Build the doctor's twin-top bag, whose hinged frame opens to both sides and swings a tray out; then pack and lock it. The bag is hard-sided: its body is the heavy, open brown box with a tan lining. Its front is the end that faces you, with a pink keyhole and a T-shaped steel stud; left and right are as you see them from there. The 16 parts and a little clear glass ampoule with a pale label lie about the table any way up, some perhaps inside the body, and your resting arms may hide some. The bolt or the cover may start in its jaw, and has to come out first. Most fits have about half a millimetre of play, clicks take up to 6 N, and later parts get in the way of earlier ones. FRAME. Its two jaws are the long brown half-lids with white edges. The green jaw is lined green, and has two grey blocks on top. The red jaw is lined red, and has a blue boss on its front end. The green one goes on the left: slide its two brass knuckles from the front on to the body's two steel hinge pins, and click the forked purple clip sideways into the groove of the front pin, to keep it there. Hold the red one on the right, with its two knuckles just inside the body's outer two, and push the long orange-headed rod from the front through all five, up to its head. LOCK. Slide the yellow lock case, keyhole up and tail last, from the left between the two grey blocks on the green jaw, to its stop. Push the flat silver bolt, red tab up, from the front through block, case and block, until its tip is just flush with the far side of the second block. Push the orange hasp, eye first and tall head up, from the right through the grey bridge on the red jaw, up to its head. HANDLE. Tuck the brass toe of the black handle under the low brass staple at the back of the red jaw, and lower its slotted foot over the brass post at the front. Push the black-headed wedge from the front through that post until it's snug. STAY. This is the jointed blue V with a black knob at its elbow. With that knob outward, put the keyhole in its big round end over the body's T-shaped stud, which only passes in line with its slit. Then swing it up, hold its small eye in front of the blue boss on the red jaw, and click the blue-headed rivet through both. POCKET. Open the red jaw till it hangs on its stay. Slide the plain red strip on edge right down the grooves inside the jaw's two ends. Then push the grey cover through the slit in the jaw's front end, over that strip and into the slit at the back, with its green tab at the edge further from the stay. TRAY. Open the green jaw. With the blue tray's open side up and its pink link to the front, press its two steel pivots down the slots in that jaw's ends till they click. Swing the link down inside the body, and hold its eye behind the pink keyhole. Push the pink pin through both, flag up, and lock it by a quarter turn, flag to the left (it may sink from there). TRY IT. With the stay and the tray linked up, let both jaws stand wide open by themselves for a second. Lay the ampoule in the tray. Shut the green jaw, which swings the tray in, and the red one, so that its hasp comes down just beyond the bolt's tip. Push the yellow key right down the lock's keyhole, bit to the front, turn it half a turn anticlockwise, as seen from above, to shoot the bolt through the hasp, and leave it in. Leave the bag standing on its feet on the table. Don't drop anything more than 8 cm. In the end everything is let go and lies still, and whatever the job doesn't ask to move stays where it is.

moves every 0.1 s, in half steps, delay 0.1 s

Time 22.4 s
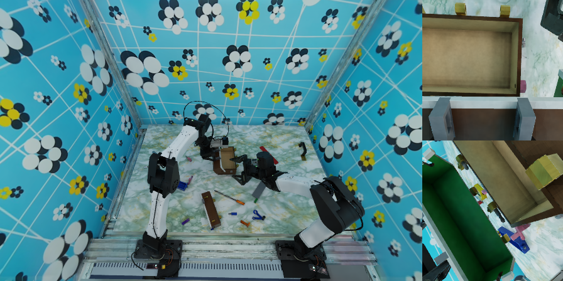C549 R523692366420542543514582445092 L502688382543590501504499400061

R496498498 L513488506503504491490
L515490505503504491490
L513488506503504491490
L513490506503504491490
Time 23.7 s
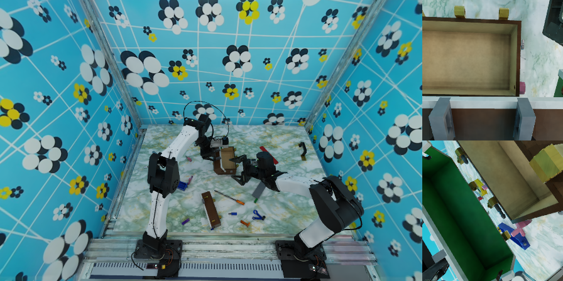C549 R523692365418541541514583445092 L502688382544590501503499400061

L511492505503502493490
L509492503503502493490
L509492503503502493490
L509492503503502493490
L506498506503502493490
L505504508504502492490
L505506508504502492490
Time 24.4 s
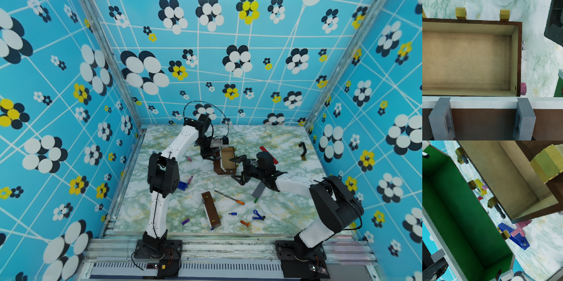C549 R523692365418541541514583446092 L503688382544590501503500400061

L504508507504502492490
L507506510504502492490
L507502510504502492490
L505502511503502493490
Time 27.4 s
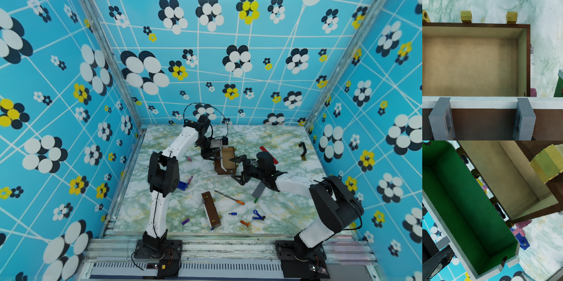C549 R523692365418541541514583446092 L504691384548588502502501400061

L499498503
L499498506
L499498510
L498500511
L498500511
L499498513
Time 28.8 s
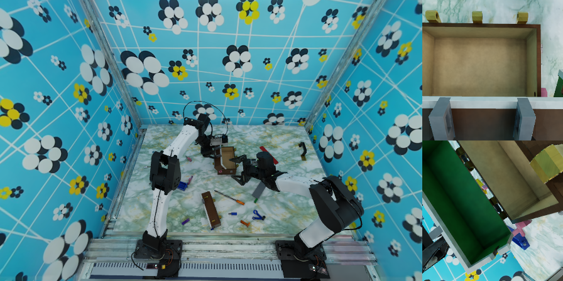C549 R523692365418541541514583446092 L503690388548588503502502400061

L499500510
L500500512
L500498514
L500498512
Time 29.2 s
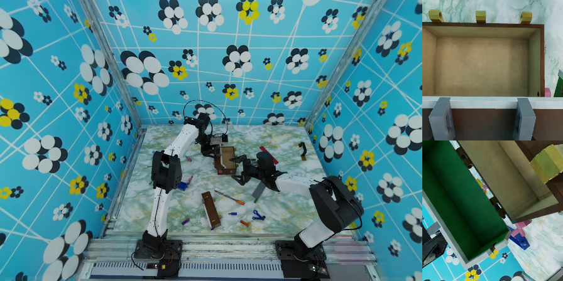C549 R523692365418541541514583446092 L503690389548588502502501400061

L502498506
hold
hold
L499494520510500501490
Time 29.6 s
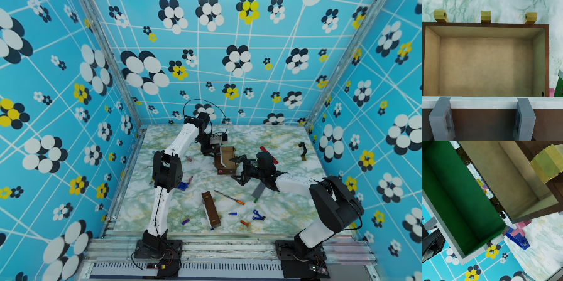C549 R523692365418541541514583446092 L503690390548588502502501400061

L496490538519498500490
L495484558526496500490
L493478574535496499490
L493478576535496499490
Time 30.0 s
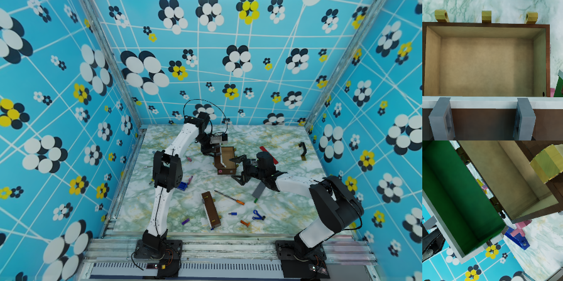C549 R523692365418541541514583446092 L503690391548588502502501400061

L493478574535496499490
L495478573535496499490
L497482557529496500490
L501486545523498499490
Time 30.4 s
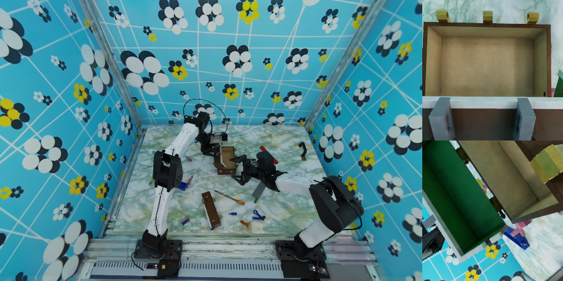C549 R523692365418541541514583446092 L503690391548588502502501400061

L503488537519498500490
L503490534517500501490
L503492527514500500490
L504494521512500500490
L504496514510500501490
L505496508507500500490
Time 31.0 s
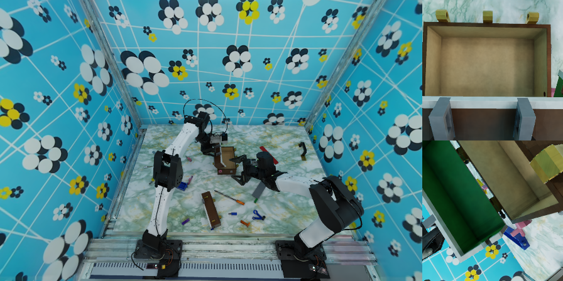C549 R523692365418541541514583446092 L503691391548588502502501400061

L505498504504500499490
L506500501
L506500501
L506500501
L506500501
L506500501
L504500502
L502500503
L502500503
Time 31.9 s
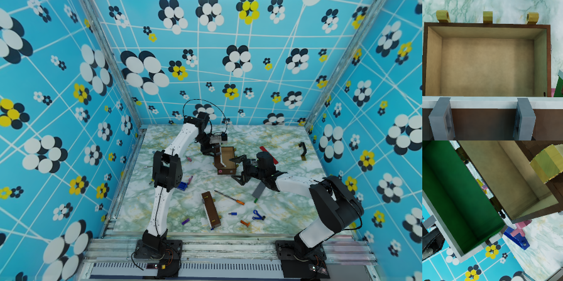C549 R523692365418541541514583446092 L503690391549587502502501400061

L502500503
L502500503
L507500500500502500507
L512500497501502497500
L519500497501502494500
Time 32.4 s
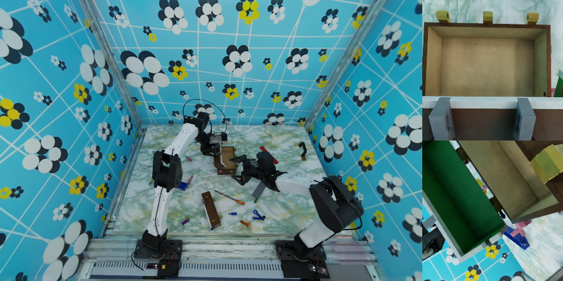C549 R523692365418541541514583446092 L503690391549587502502501400061

L525500498500502493500
L532500498501502490500
L539502498500502488500
L545502499500502486500
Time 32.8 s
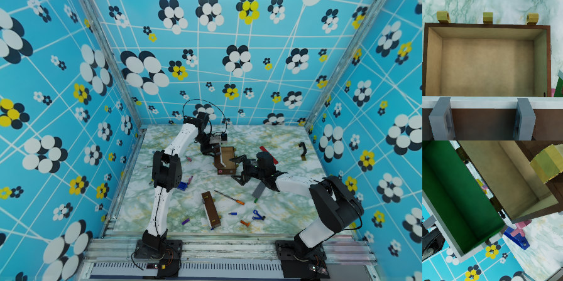C549 R523692365418541541514583446092 L503690391549587502502501400061

L542502499500502486500
L545504499501502487500
L547506498501502487500
L545506499502502489500
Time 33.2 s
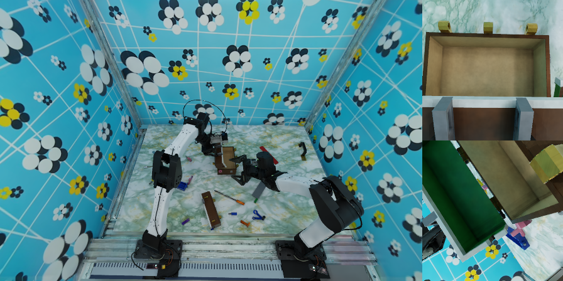C549 R523692365418541541514583446092 L505691391553585502503501400061

L547508498501502487500
L545508499501502490500
L545508499501502490500
L543508500501504490500
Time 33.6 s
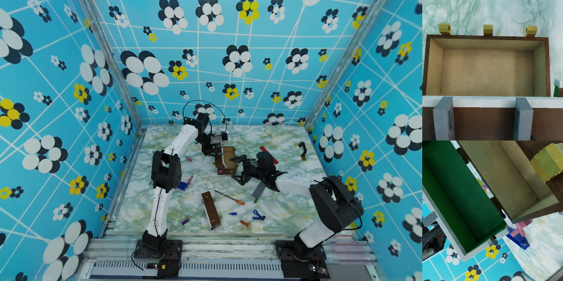C549 R523692365418541541514583446092 L505691391554584503503501400061

L543508500501504490500
L543508500502504492500
L543508500502502492500
L543508500502502492500
L542508499502504492500
L533506500500502493500
L528506499
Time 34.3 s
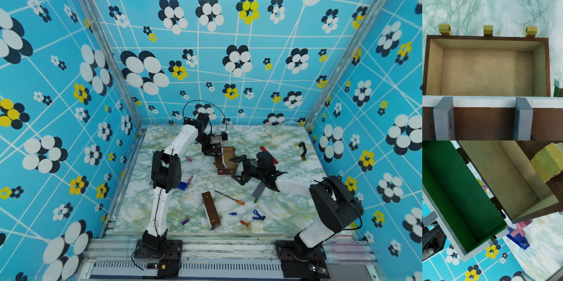C549 R523692365418541541514583446092 L506691391554584503503501400061

L522504500499502496500
L516504499
L511502498499502498500
L506500498500500500500
L503500498
L503500498500500500514
L503500498500500500514
L502500496498500501509
L501500490
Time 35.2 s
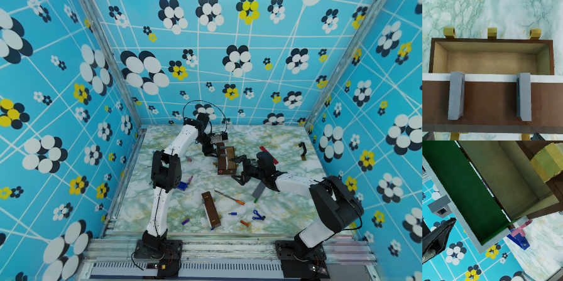C549 R523692365418541541514583446092 L506690392555583504503503400074

L500502488
L500500488
L500502488
L500502488
L500502488
L500500488
L500502488
L500502488
L498502489
L498500489
L498502489
L498502489
L498502489
L498502489
L498502489
L498500489
L497500492
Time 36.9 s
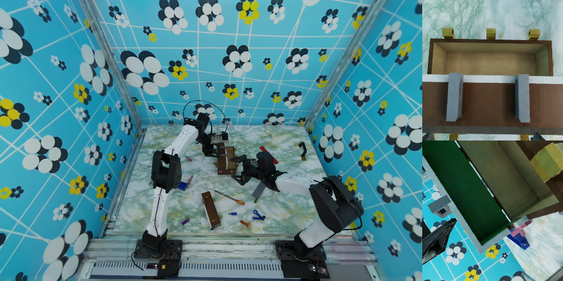C549 R523692365418541541514583446092 L506691391555583504503502400074

L498500497
hold
hold
hold
